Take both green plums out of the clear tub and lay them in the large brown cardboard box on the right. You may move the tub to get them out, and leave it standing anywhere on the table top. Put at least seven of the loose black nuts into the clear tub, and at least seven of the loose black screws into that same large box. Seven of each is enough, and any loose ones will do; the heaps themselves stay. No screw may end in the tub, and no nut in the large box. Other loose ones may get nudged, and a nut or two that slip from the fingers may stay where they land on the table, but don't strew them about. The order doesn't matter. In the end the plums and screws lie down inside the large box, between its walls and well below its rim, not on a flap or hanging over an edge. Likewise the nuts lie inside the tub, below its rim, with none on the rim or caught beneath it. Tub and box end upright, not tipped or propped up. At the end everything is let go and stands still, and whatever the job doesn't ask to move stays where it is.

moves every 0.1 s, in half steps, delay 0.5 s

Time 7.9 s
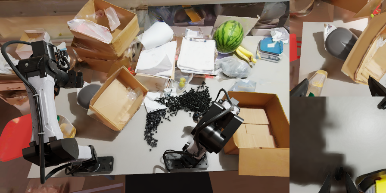C556 R578716332499600497551503586021 L413641364496588548600501506092

R496508504
R496508502
R496508504
R496508502
R496508502
R496508504
R496508504
R496508502
R496508502
R496508502
R496508502
R496508504
R496508502500500500478
R496508502500500500478
R492508500500500502491
R492508500500500502491
R492508500500500502491
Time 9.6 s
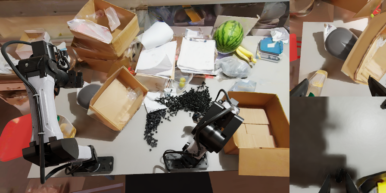C556 R578716332499600497551503586021 L413641364496588548600501506092

R492508500
R492508500
R492508500
R492508498
R492508500
R492508500
R492508498
R492508498
R500456508504508496491
R509404516508514492491
R515354523512528491491
R524328533517538485491
R519330519515550489491
R519334511512558491491
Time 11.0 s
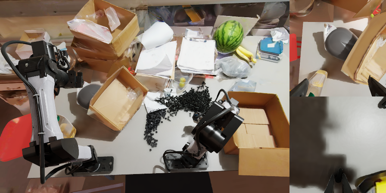C556 R578716332498600497551503586010 L413641364496588548600501506092

R557360517510564493491
R593386523506570494491
R627436526504566498491
R643468525502562498491
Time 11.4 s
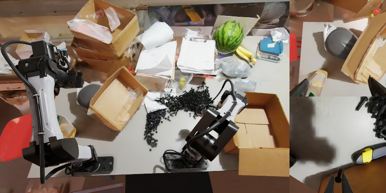C556 R578692332498600497563503577010 L413641364496588548600501506092

R649498523504560496491
R649516523504560494491
R601570513502560498491
R562616505500562502491
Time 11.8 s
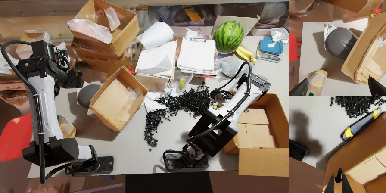C556 R590673335500600499584501554010 L413641364496588548600501506092

R516630493498558506491
R499628490496554508491
R492602498498538506491
R490582503498526504491
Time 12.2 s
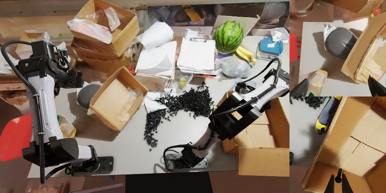C556 R615681339500600500597500523010 L413641364496588548600501506092

R492558504500516502491
R494542502500510502491
R498520504500506500491
R498510504
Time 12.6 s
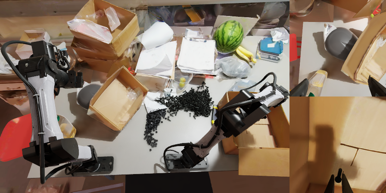C556 R615700339498600499600502503010 L413641364496588548600501506092

R500504504
R500504504
R500502504
R500502504
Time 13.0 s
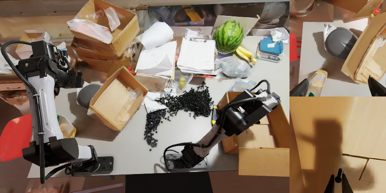C556 R615708338497600499600503497010 L413641364496588548600501506092

R500502504
R500502504
R500502504
R500502504
R500502504
R500502504
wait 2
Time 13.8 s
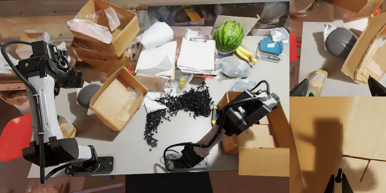C556 R615709338498600499600502496010 L413641364496588548600501506092

hold
hold
hold
hold
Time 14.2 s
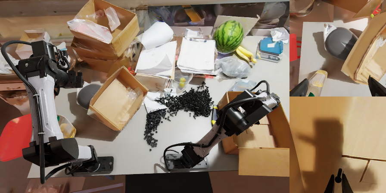C556 R614709339497600499600503495010 L413641364496588548600501506092

hold
hold
R500498500500500500514
R500498500500500500509
R500498500500500500506
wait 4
R510440506502494494500
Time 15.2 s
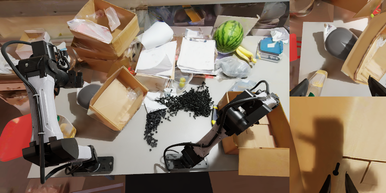C556 R614709339497600499600503495019 L413641364496588548600501506092

R517380511507488488500
R523332513509480484500
R521308511511474481500
R504308508511468483500
R486318507509464484500
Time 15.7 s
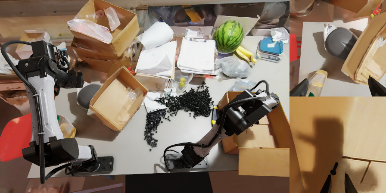C556 R614708338496600498600504495019 L413641364496588548600501506092

R433388513506462490500
R387452518504462492500
R351504515502464498500
R345528514502468498500
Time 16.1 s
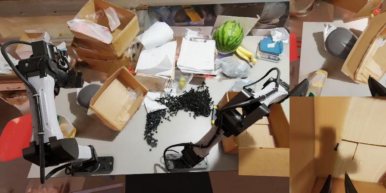C556 R615683339497600498600503504019 L413641364496588548600501506092

R351536515504474498500
R351538515504480498500
R353538515504484498500
R351540515504486500500
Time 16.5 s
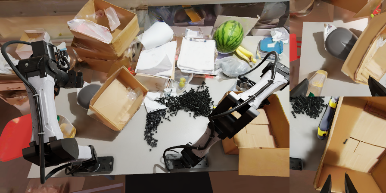C556 R595673343499600498596502527019 L413641364496588548600501506092

R353540515504488500500
R355542515504490500500
R355548515500492500500
R357554513496492502500
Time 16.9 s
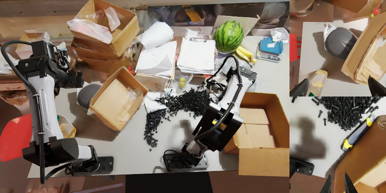C556 R572680346499600498590501544019 L413641364496588548600501506092

R379566508496494500500
R400582505496494500500
R444584495496496500500
R480582491496494500500
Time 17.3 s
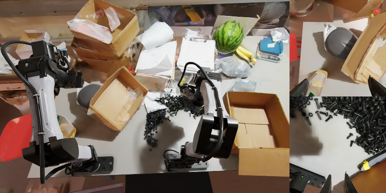C556 R546688350500600499581501558019 L413641364496588548600501506092

R501562488
R502544490496500500500
R502522492
R502510494
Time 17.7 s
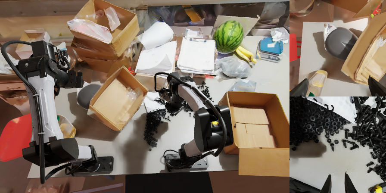C556 R527700353500600499575501566019 L413641364496588548600501506092

R500504496
R500504496
R500504496
R500504496
